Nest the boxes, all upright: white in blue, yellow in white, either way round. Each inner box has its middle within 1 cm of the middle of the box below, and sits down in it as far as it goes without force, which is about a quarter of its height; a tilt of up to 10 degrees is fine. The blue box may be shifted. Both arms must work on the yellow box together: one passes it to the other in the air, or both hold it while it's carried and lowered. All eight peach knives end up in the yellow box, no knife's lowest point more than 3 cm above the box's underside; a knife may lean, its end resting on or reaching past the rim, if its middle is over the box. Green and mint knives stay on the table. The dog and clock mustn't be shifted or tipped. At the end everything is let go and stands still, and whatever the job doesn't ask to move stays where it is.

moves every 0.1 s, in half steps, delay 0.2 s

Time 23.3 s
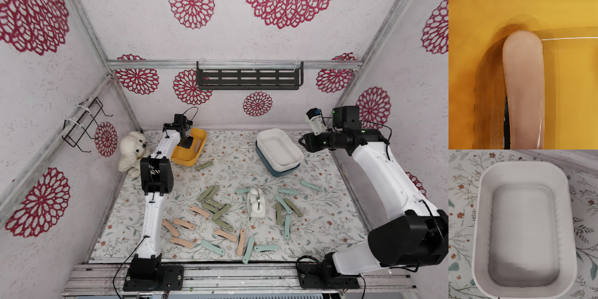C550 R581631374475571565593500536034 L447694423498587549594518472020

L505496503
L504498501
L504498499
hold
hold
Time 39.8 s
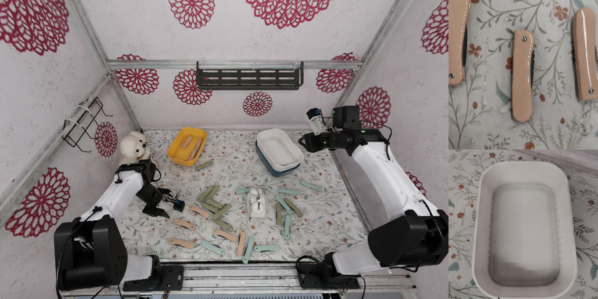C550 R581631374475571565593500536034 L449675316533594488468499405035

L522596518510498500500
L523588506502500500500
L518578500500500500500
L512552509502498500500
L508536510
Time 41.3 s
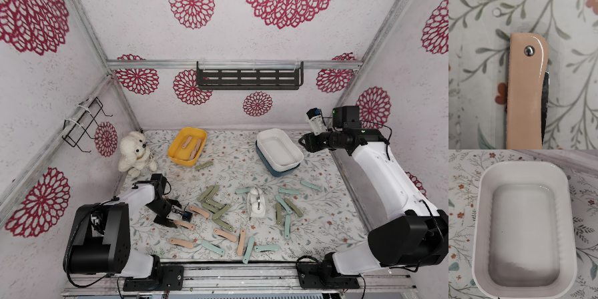C550 R581631374475571565593500536034 L453696315533594489468500405045

hold
hold
L500500500498500500460
L500500500498500500460
L500500500498500500476
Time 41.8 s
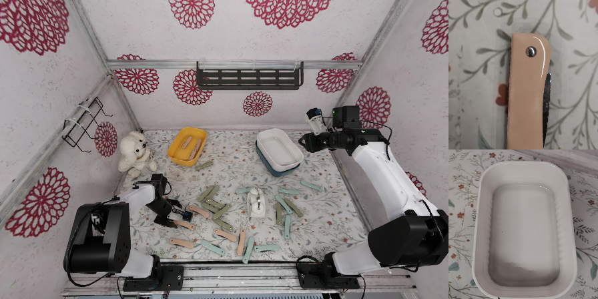C550 R581631374475571565593500536034 L453696315533594489468500405035

L500498500500500500480
L498498501500500500480
L498498501500502500480
L499498498498500501490
L499498494496500501490
L499488485489498502490
L499480479485494503490
L498454493487486503490
L497430512493480504490
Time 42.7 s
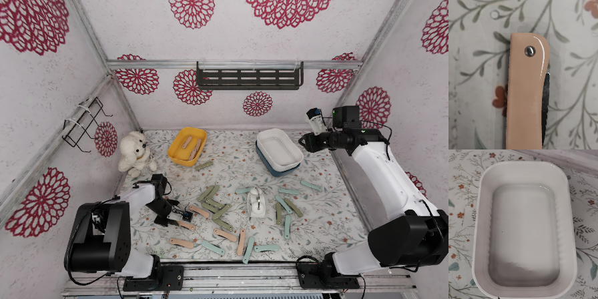C550 R581631374475571565593500536035 L453696314534593487469498405022

L499410549502468507490
L498398576510456509490
L499408598512440509490
L498422611510428509490
L498444621507418506490
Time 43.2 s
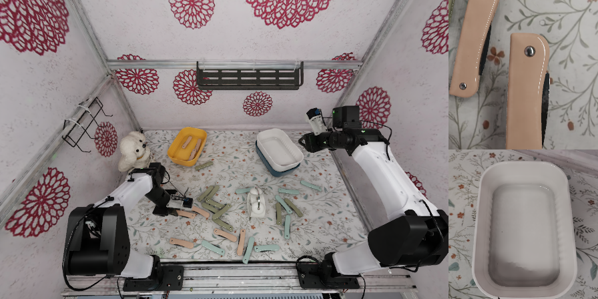C550 R581631374475571565593500536035 L453685320534594490481496402022

L496462629505410505490
L494472636506408501490
L494470647511406498490
L494464655516408494490
L495464657518410492490
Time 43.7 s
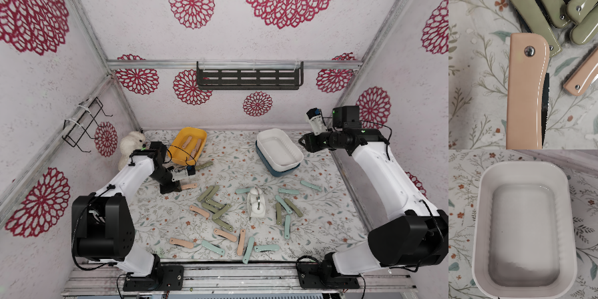C550 R581631374475571565593500536035 L454674344531595510532499405022

L497470660519418490490
L496474662519424488490
L495482665517430488490
L494486669517434488490
L496488672517438488490
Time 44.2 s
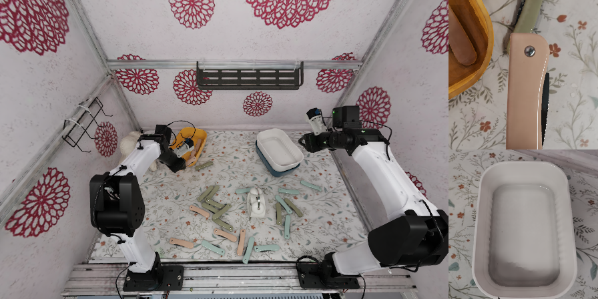C550 R581631374475571565593500536035 L455672371527592527573499432022

L498490672518442486490
L499494666520448486490
L499498660521456489490
L501518632518466492490
L503536610515476495490
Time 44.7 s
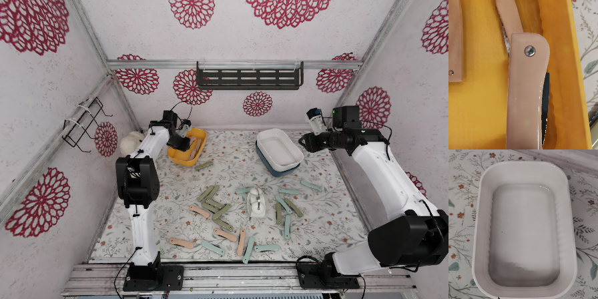C550 R581631374475571565593500536035 L455674402524588541591493460022

L506558571508484500490
L506568553505490503490
L505558538505494505490
L505540540509496504490
L500514541513496505490
